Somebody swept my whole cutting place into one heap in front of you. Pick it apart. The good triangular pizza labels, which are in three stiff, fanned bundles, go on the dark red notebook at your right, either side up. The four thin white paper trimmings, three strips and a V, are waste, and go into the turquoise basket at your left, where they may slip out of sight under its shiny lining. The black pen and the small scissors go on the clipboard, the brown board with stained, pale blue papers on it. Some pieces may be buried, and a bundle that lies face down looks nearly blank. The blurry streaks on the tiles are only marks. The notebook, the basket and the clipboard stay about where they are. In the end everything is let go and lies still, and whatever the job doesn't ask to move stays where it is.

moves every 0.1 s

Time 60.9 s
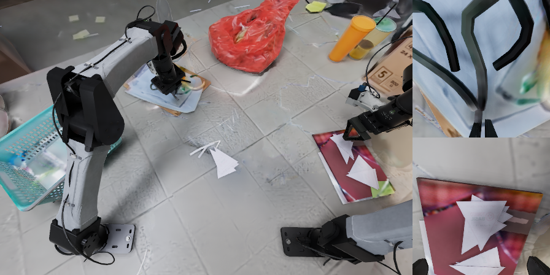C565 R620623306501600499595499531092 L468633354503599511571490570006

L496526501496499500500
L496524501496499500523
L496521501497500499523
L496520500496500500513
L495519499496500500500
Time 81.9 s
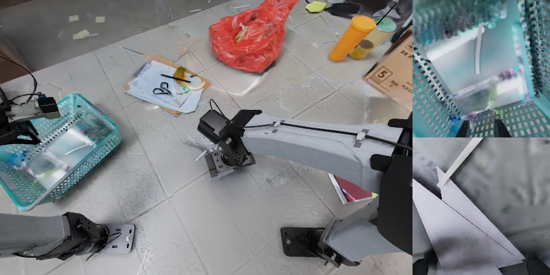C565 R518642284502600498595499530092 L383609294500600500556500417025

R500502501501500500495
R500502501501500500495
R500502501501501500494
R501502501501501500494
R502502502501501499494
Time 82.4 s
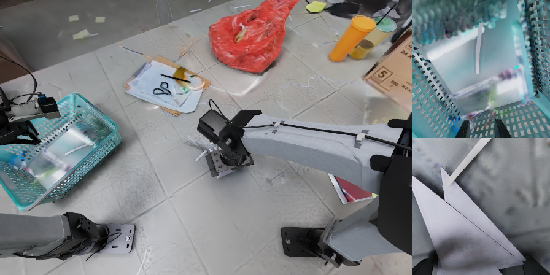C565 R517642285501600499595500531083 L383609294500600500556500417025

R502502501500501499494
R502502501500501499494
R502502501500501499495
R502502501500501499495
R502497501500501499507
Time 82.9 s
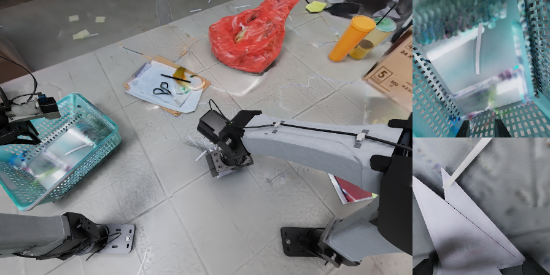C565 R517642285500600499595500531083 L383609294500600500556500417025

R502492501
R502482501
R500472502
R497453505
R490436510505501505500
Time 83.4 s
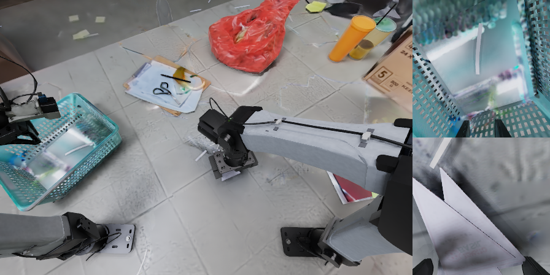C565 R521637282508599493595495531083 L383609294500600500556500417025

R487444513507501508500
R487460513508501509500
R492476508505501506500
R495481506503501504500
R495481506503501504500
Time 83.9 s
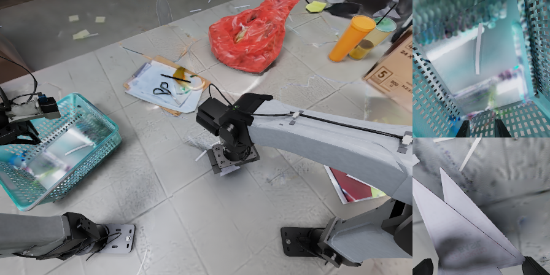C565 R519629283504600496595497531083 L383609294500600500556500417025

R494481506504501504500
R494484506504500504500
R496488504503501503500
R498494502
R500498500
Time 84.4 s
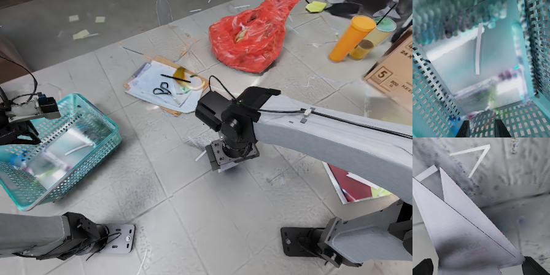C565 R517625285501600500595499531083 L383609294500600500556500417025

hold
hold
R514499500 L514500500
R527499500 L528500500500499500500
R540501498 L541501498500497500500
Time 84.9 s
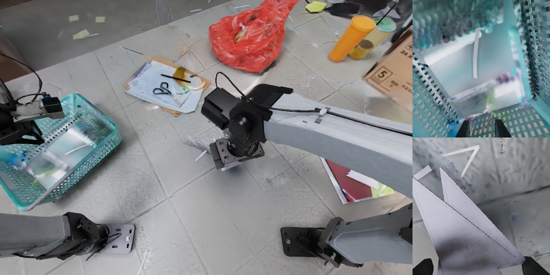C565 R521623286499600501596500528083 L387610294500600499556499417025

R546506496498498498500 L548499497500496500500
R544509495497496498500 L546497497501495500500
R543509495497495498500 L545499497501494500500
R543508495498495498500 L546500496500493500500
R542508495498494499500 L546500495500493500500
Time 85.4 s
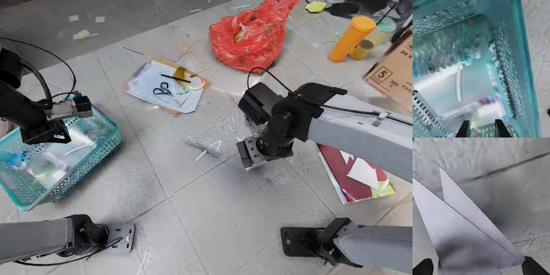C565 R539622286500600501597500526083 L405609295500600499556499417025

R542508495498494499500 L546500495500493500500
R542509494497494499500 L546500494500492500500
R541509494497494498500 L545500494500492500500
R541510493497494498500 L544500494500492500500
R542510492496494499500 L544501493500492500500
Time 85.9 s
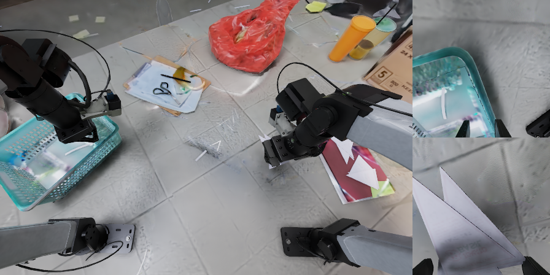C565 R556621287499600503597500525083 L424609295500600499559499419025

R542510491496493499500 L543501493500492500500
R541510491496493499500 L543501493500492500500
R540510490495492499500 L543502494500491500500
R539510490495492499500 L543503496500492500500
R539510490495492500500 L543505498500492500505
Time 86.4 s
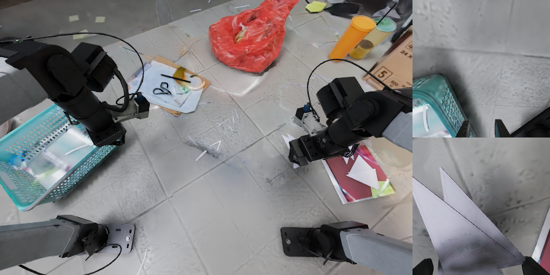C565 R574621287500600503597499524083 L442610293499600497561498421026

R539510489495492500500 L544505500501492499505
R537511489495492500500 L544503503502492499500
R536511489495492501500 L545504504503492499500
R537511490495492501500 L546506504503492498500
R536511491495492501500 L545507503503493498500
